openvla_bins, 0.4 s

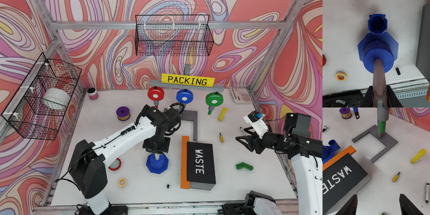R 325 108 706, -52 -7 85, 76 -50 42, 57. L -19 192 758, -2 64 77, 98 16 -11, 18. Camera 872, 0 -63 -78

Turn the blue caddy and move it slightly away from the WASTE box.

128 128 128 128 128 128 152 113 125 123 126 167 179 0
